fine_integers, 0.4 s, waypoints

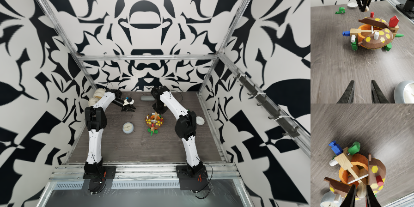R 375 -99 140, -1 1 -100, -69 -72 0, 16. L 429 118 120, -20 -83 -52, -97 22 1, 24. Camera -54 -57 801, 63 -1 -78, -1 -100 1
37537,-9855,14041,-29136,11656,118,1570,42901,11775,11984,13872,-17281,7706,2406

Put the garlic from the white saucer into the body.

36754,-8926,13220,-29122,11657,14,0,42893,11788,11975,13877,-17286,7700,2425
